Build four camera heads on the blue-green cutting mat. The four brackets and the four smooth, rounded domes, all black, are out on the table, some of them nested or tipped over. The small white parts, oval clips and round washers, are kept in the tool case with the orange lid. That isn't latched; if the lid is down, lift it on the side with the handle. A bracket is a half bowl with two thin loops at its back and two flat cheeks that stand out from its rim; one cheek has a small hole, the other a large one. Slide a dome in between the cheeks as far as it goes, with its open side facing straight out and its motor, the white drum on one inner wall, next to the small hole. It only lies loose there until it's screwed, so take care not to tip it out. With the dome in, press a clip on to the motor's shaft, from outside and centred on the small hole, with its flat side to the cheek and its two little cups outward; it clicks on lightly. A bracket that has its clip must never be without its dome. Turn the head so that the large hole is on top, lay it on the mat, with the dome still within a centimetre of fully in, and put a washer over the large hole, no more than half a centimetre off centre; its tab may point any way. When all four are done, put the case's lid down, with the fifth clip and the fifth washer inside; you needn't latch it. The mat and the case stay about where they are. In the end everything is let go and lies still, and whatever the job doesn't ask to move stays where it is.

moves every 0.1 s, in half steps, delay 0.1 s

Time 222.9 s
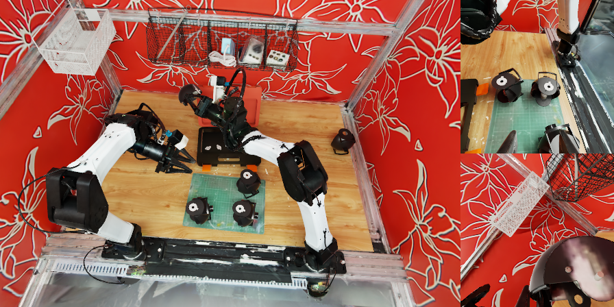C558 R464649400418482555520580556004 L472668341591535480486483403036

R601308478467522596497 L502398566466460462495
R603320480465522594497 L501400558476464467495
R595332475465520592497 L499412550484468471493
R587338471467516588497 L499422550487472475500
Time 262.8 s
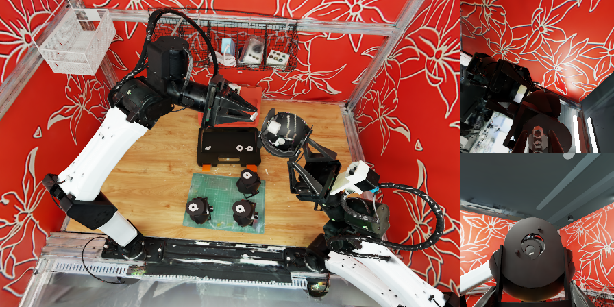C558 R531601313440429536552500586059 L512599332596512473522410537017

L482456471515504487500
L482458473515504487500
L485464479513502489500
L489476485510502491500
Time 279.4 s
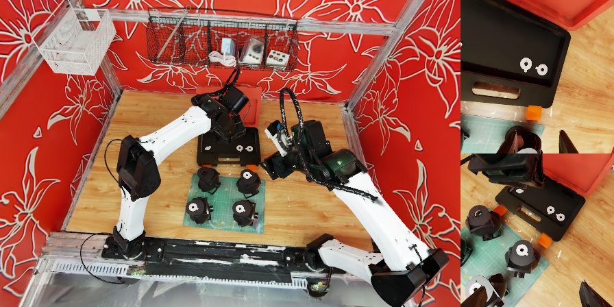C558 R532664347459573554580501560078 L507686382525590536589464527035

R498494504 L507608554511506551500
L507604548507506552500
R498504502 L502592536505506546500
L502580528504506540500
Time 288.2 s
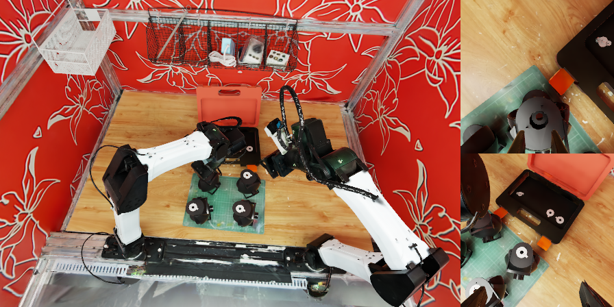C558 R531662347458573555580501560078 L477697354473592527567498574022

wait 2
L515492517498520502500
L530482534496540506500
L560480569498558504500
L584486597502568504500
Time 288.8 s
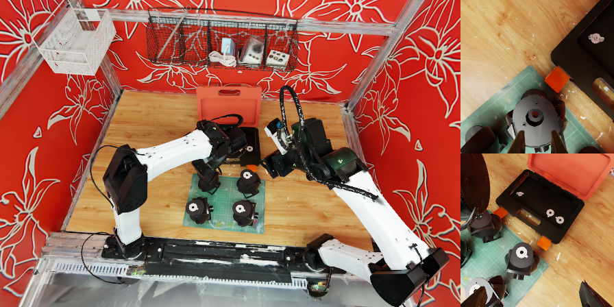C558 R531662347458573555580501560078 L480695356476593529574498567022

L590512611500574508507
L591528619500576508507
L593536621502576506509
L597536621504576502505
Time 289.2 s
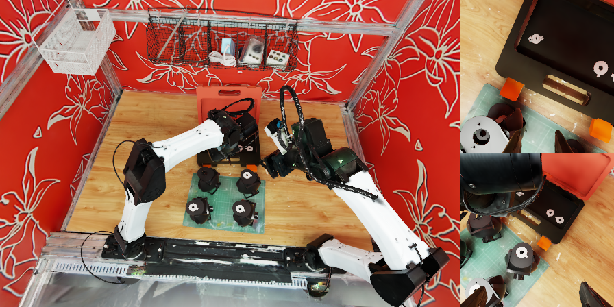C558 R531662347458573555580501560078 L493695370484592536592501539030

L603540620506572498507
L605544622508566494500
L590560609508552494500
L573570594506542494500
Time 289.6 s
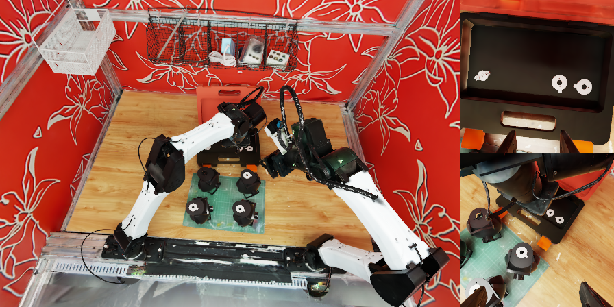C558 R531662347458573555580501560078 L506700387495591541600501509037

L550570563504528494500
L535564544502520494500
L524548529502512492500
L517544523502508494500
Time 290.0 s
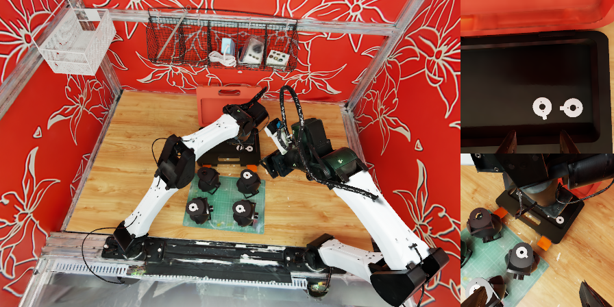C558 R531662347458573555580500560078 L512709394500591542600502496037

L513542519500506494500
L511536519500504494500
L511530519500504494500
L509530518500504494500
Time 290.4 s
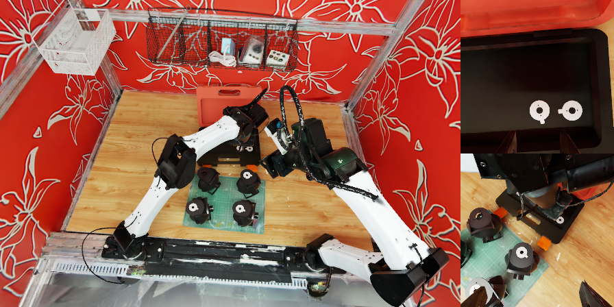C558 R531662347458573555580500560078 L512711395501591542600502494037

L509528518
L509528518
L509522518500502494500
L509522518500502494500
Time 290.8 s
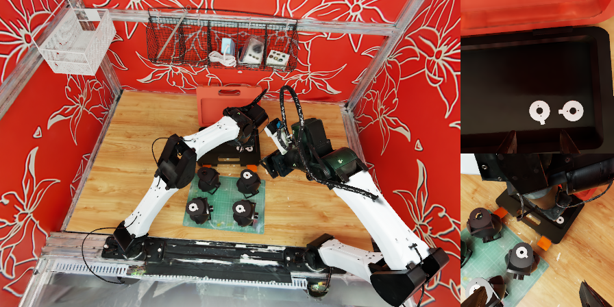C558 R531662347458573555580500560078 L512712395501591542600502494037

L507522516
L507518512
L506508506
L506498502
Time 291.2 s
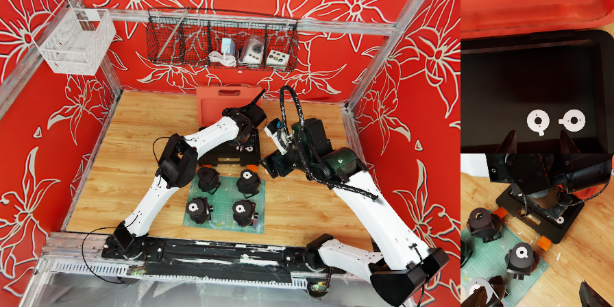C558 R531662347458573555580500560078 L513715397503591541600500493037

L506492502
L504490502
L504490502
L502492500
L502492500
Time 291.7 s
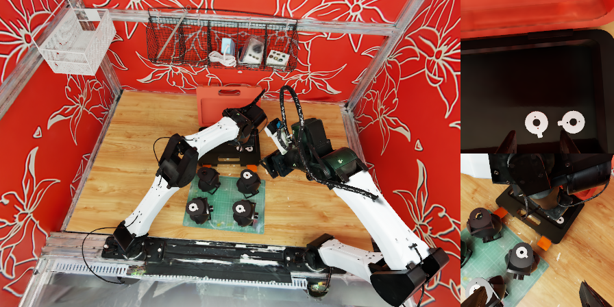C558 R531662347458573555580500560078 L513716397503591541600499493037

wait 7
L500504502502498498500
L504510506504498498500
L502528504
L498546500
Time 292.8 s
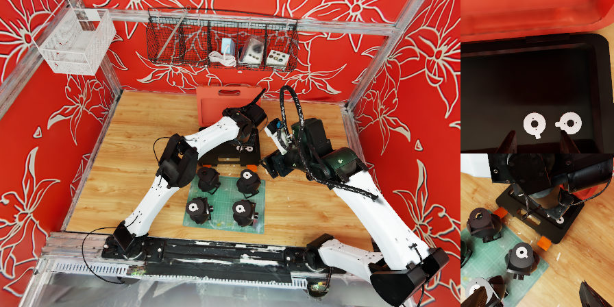C558 R531662347458573555580500560078 L514715397504591542600498493037

L494552496500500502500
L498540500
L502526506
L500528504
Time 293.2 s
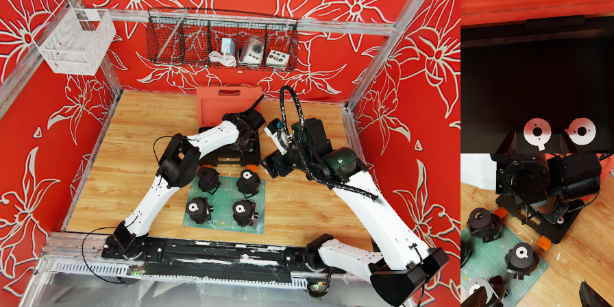C558 R531662347458573555580500560078 L513722397504591541600499493037

L498528500500498500500
L498524500
L498520500
L498520500
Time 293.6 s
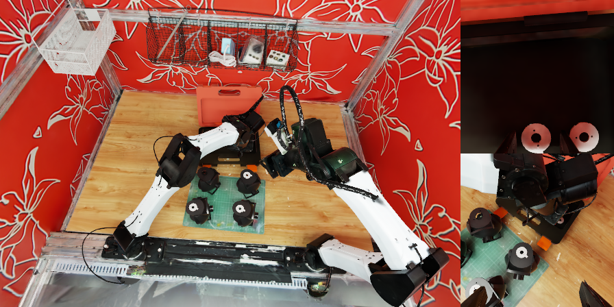C558 R531662347458573555580500560078 L513724397504591542600499493037

L496520498
L496522498
L496522496
L496522496
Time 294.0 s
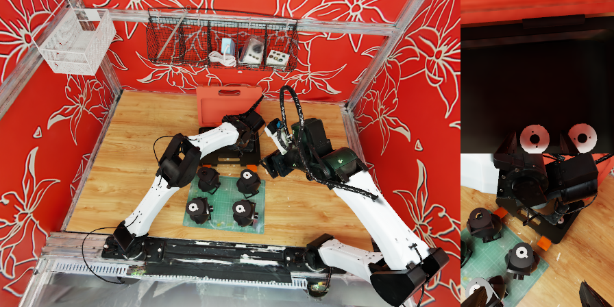C558 R531662347458573555580500560078 L514723397505590542600498493037

L494520496
L494516498
L498510500498500502484
L498506500500500502484
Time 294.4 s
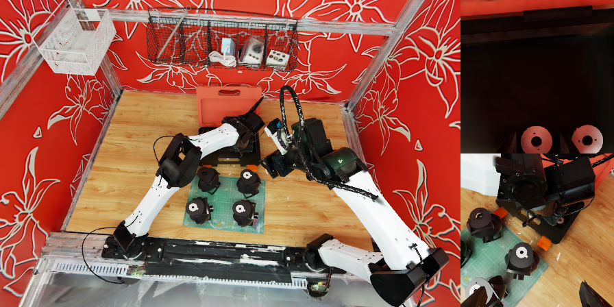C558 R531662347458573555580500560078 L513725397504591542600499493034

L498504496498500502491
L498504496
L494498494496500504500
L492494494496500504500
L492478494496500504506
L492462494496500504500
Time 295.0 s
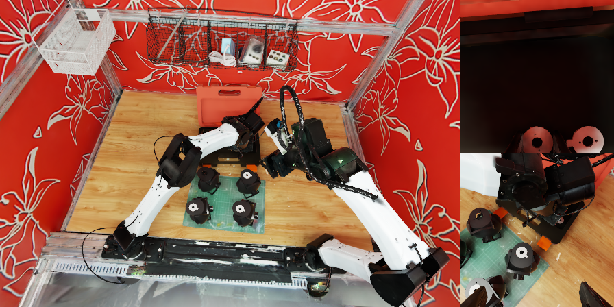C558 R531662347458573555580500560078 L513725397504591542600499493026

L496444496
L500432500
L500434500500500500500
L498444498
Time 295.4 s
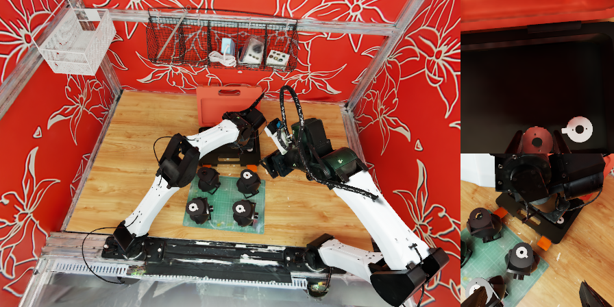C558 R531662347458573555580500560078 L513719397503591542600500493026

L494460494498500502500
L496464496
L496474496
L498476498
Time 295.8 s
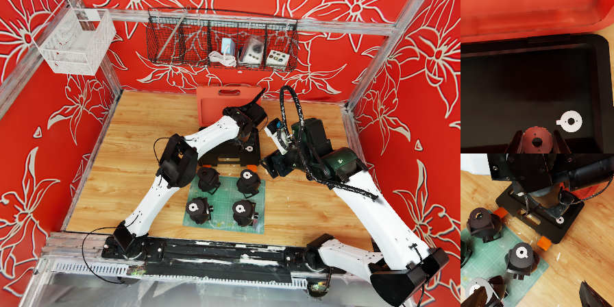C558 R531662347458573555580500560078 L513714397503591542600500493026

L496482498
L496484498
L498486498
L498486498
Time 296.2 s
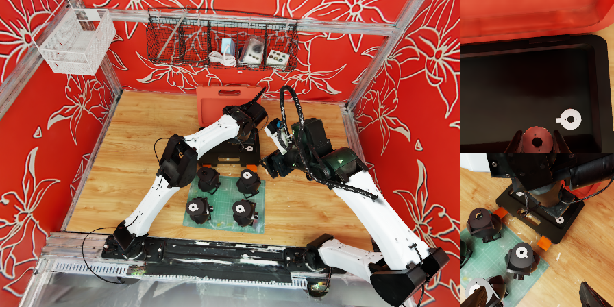C558 R531662347458573555580500560078 L513713397503591541600500493026

L500486500
L500488500
L500490502
L500494500
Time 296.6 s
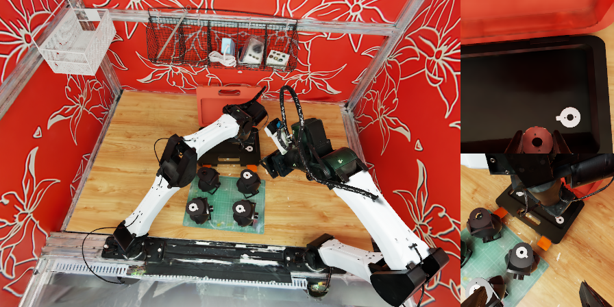C558 R531662347458573555580500560078 L513712397503591541600500493026

hold
hold
L487490485500482496500
L474484469496464492500
L450464439494448492500
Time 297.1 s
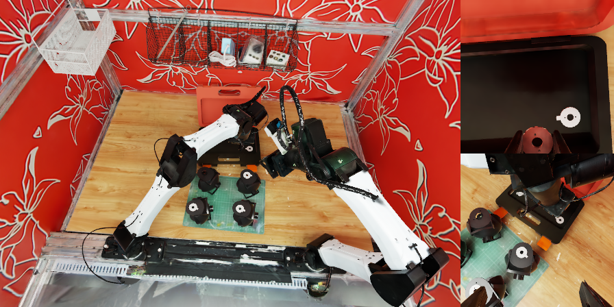C558 R531662347458573555580500560078 L512713396501592540600500497026

L441430415495440490500
L432406398499438490500
L428400392503436490500
L416416389504434494500
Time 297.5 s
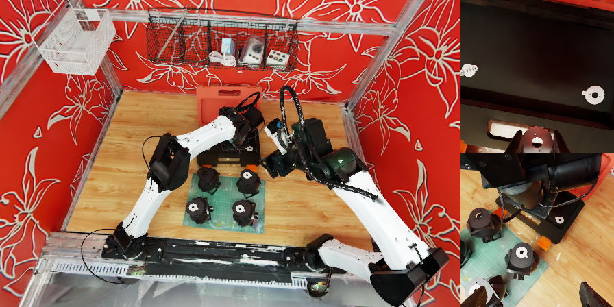C558 R531662347458573555580500560078 L503707384493593535597498524026

L404436387500432498500
L398450390500436502500
L396456390502440502500
L409466405504452504500
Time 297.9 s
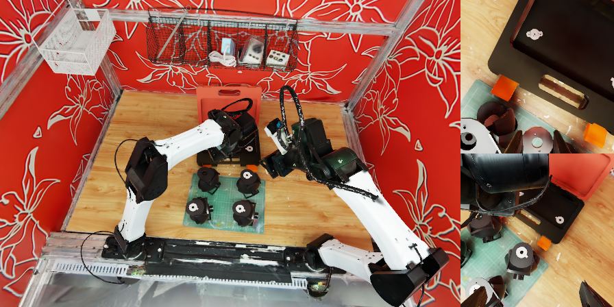C558 R531662347458573555580500560078 L491697367484594532585497552026

L421474418504464502500
L445496447504476504500
L458516462500484506500
L473522477500492506500
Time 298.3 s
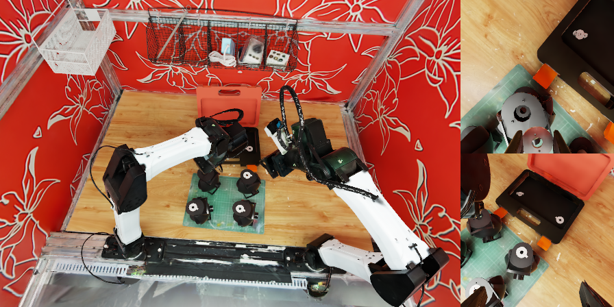C558 R531662347458573555580500560078 L481694356479593530575496566026

L481522485500496504500
L487510491
L492502494
L492496494
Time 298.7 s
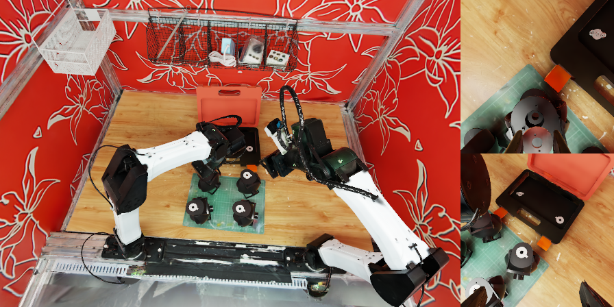C558 R531662347458573555580500560078 L478698355476593528573499568026

L492494492
L490494493
L490494493
L492494492
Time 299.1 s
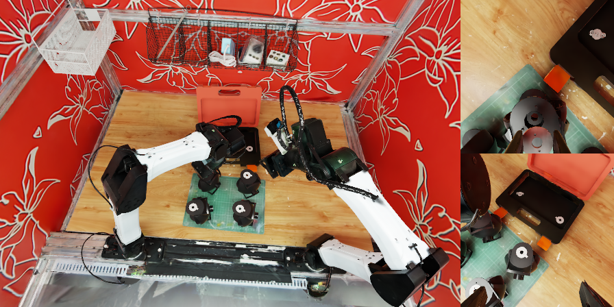C558 R531662347458573555580500560078 L478698355476593528573498568026

L496494496
L498498498
hold
hold
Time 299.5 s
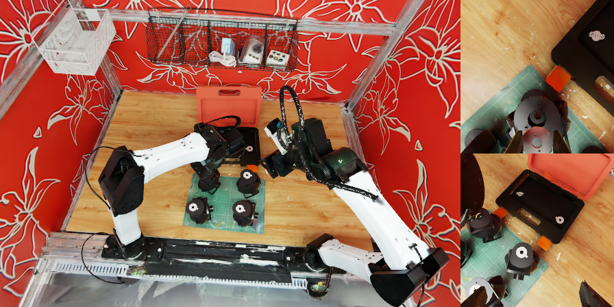C558 R531662347458573555580500560078 L478697354476593529573497568026

hold
R487496517493504520500 L500508502498502502500
R472492534484508541500 L504514504496504500500
R476502575473522558500 L500524508496504500500
R480512605466530566500 L499534512494504500500
R485516625462536572508 L499536510494502502500
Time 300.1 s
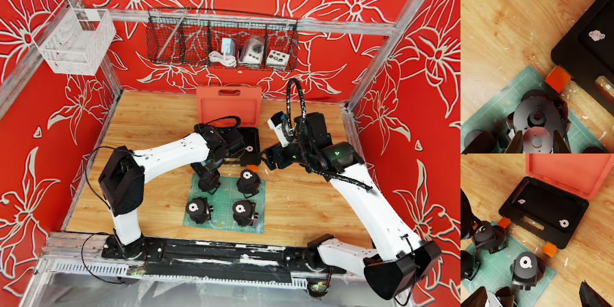C558 R531665355453571552584518552078 L478698354476593529574497568026

R483508631462538576508 L500536508494502500500
R482494635466538578509 L500534506494502500500
R482482639468538580505 L500534504492502502500
R482482641468540580506 L502526506494502502500
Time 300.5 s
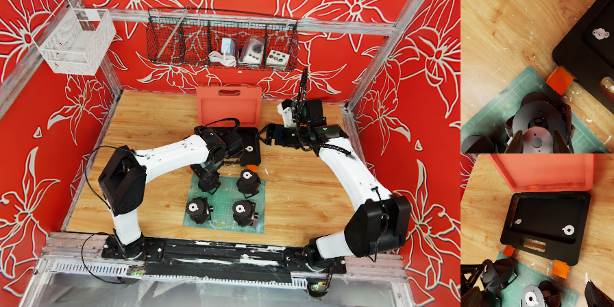C558 R533674376444567549582553522088 L477701354476593529574498567026

R484486639466540580500 L502522506494500502500
R486488639464540578500 L502520504494500500500
R490490641464540578500 L500518504494500500500
R494492641466540576500 L500518504494500500500
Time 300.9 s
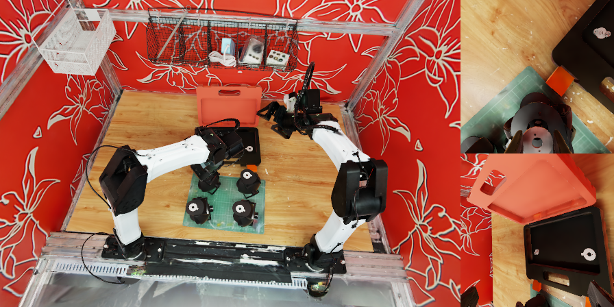C558 R533679398435556551560579490093 L477702355476593529574498567026

R496494638466538574500 L500516502494502500500
R495496628470534568500 L502512500
R495494620473532562500 L502506498
R496492600481526551500
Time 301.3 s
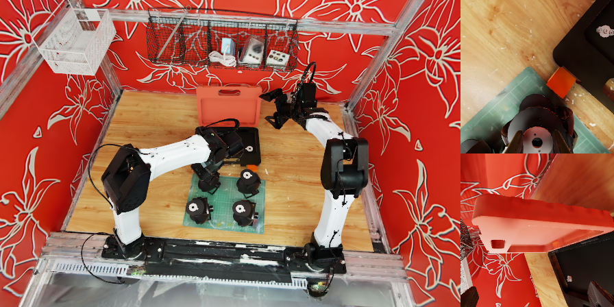C558 R533685419431545557528589463093 L477704355476593528574499567026

R495490586484520543500
R496488566492514533500
R497488552495510526500
R498488532497506518500
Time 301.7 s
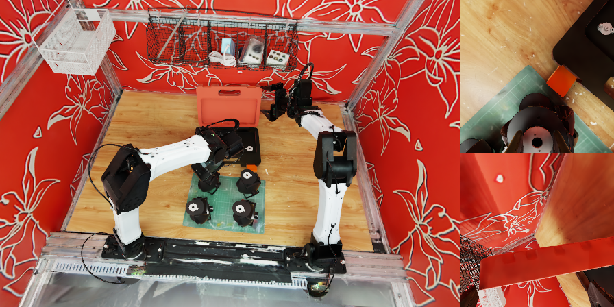C558 R533687431431538561506588453093 L477704355477593527575500566026

R497488522501502512500
R499486514502500508500
R499488512504498504500
R499490510
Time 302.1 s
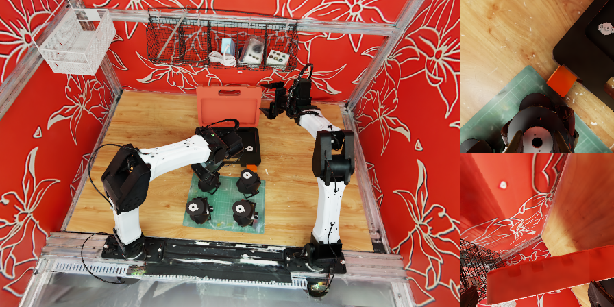C558 R532687434431535563500587451093 L477704355476593527575500566026

R498492508
R498496504
hold
hold
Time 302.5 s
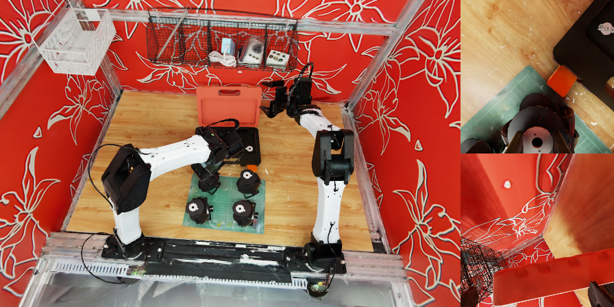C558 R532686435430534563500588452093 L477704355476593527575500566026

hold
hold
hold
R498486492526490491500 L498498500500498502500
R495476482549478481500 L498498498
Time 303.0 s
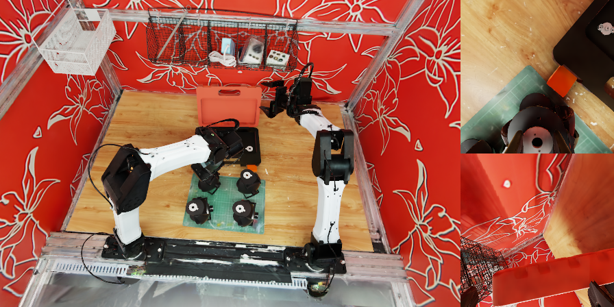C558 R532685435429533562500588453093 L477704355476593527575500566026

R502484460569470472500 L494494496498498504514
R509492439580468465500 L490488493496498506510
R514488429588466461500 L486468493496498504505
R516470429596466461500 L486448497498496502500
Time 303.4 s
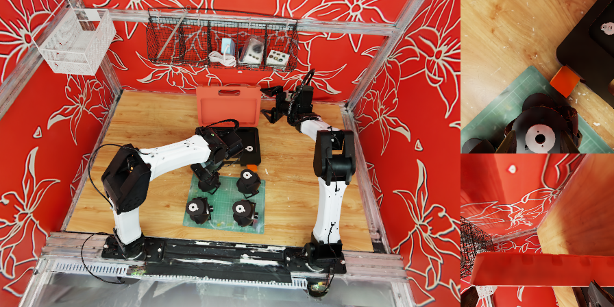C558 R533690430425526560514596476093 L476704354475593526575502566037

R511458443604466458500 L468432506500488500500
R507456450608468458500 L448422509502480500500
R502462466608470458500 L420422508502472498500
R501474474606472460500 L406420507504468498500
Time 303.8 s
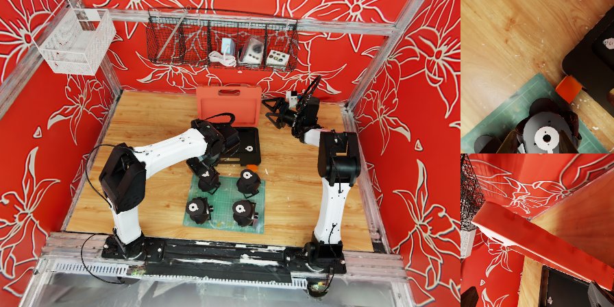C558 R536691423419515557531593519093 L471697356472593523570503571036

R498488492600474460500 L408426507504470498500
R498516502590478463500 L416432507502472498500
R495528514578482468500 L434444506502478498500
R495520520574484470500 L444450505504480498500
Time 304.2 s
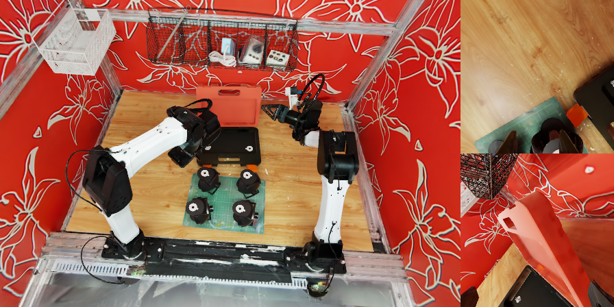C558 R536690423414504550540568562093 L457689359469593519558503582036

R495508522565488474500 L460456500504486498500
R497502522555490479500 L470460500506488498500
R499504516541494486500 L482466499506492498500
R499508512529496488500 L488470499506496498500
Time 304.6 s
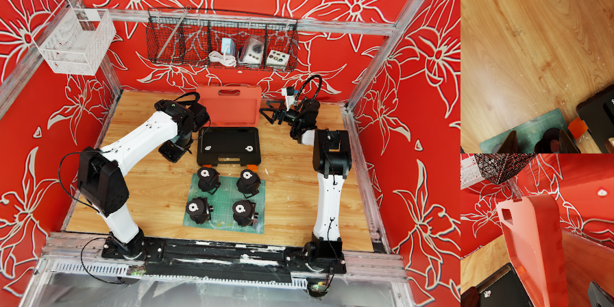C558 R535692428411499545541541582093 L451686360468593516551503586036

R500512506516498493500 L494472498506498498500
R500510504510500495500 L496474500506498496500
R502506502 L498474500506498496500
R502506500 L498474500506498496500
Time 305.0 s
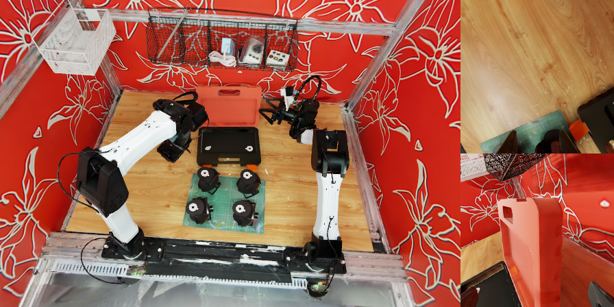C558 R535692429410498543540532586093 L450685360467593515550503586036

R502508500 L500474498506500496500
R502508500 L500478498506500498500
R502508500 L500486498
R502508500
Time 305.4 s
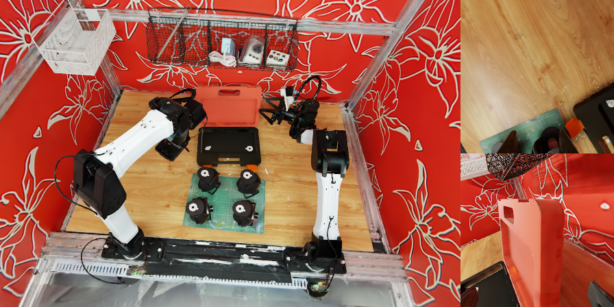C558 R535692429410497543540529587093 L449682360469593518550500587036

R502508500
R502508500
R502508500 L500504500
R500508500
R500508500 L500504502
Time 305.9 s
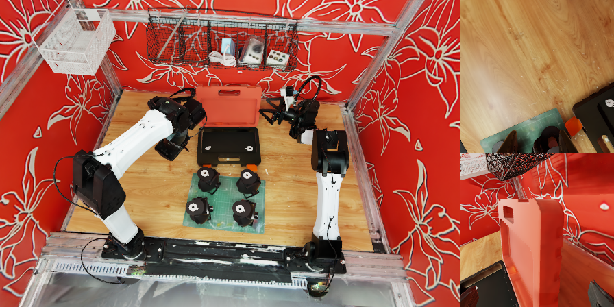C558 R535692429410497543540529587093 L449681360469593518549500587036

R500508498
R500506498 L500504502
hold
hold
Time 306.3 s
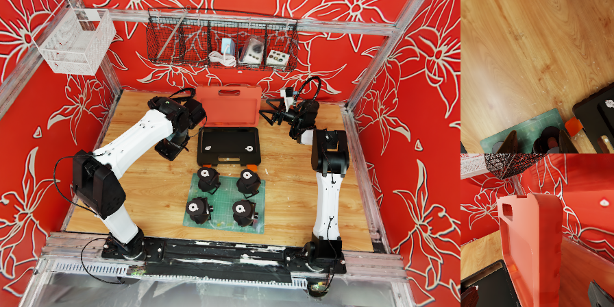C558 R535693428410498543540530586093 L449681360469593518549500587036

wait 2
R492500508498502500500
R485500517496504500500
R465500526
R450494533502502500500
R436488532
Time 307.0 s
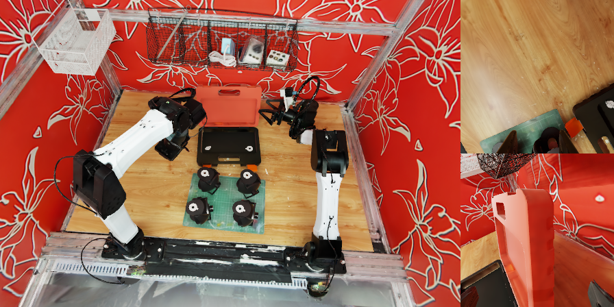C558 R534695431411499545542533584093 L449682360468593518549500587036

R433484526506496500500
R451482517510498497500
R471482512512500497500
R486478497518502493500
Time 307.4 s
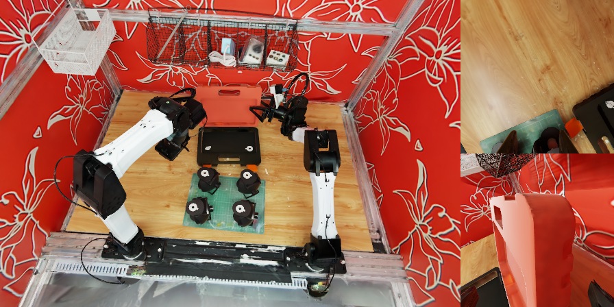C558 R525694433410499543540531586093 L449682360468593518549500587036

R491472486524502491500
R492466470529500484500
R492448458537500480500
R493418452551500473496
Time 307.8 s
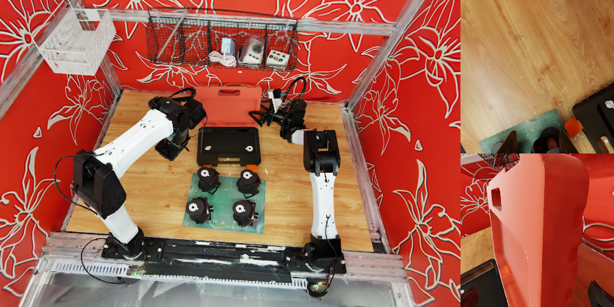C558 R525699431410502544543527586093 L449682360468593518549500587036

R493400450558500467500
R495402444562498460490
R492410436564494454492
R496420424565492450486
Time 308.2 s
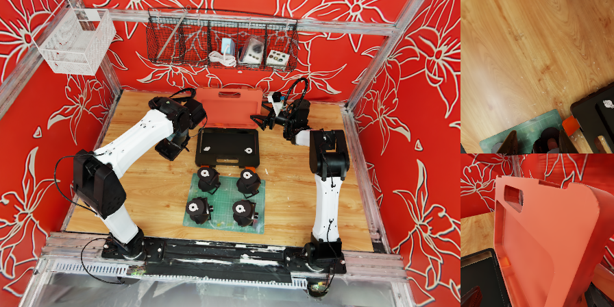C558 R527694423412509546547504588085 L449682360468593518549500587036

R501432418565490450490
R505458416561488450490
R509480419555488453495
R512502425552488455500
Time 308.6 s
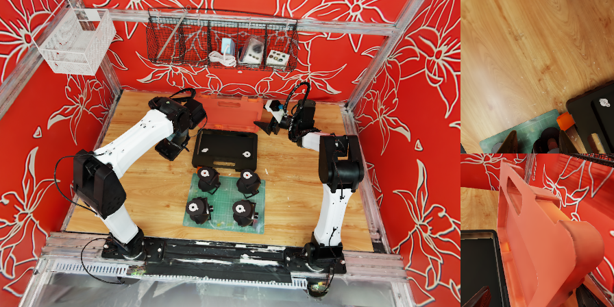C558 R528689411414518547541471586070 L449682360468593518549500587036

R512516429546488455500
R508526437544488457500
R503528442542490460500
R497524448540488466500
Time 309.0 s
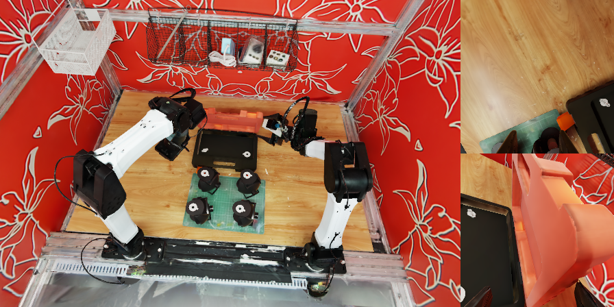C558 R530695400416528546528448581069 L449682360468593518549500587036

R494516456540488470500
R488508465541486476500
R484504471543486480500
R487500477543484482500
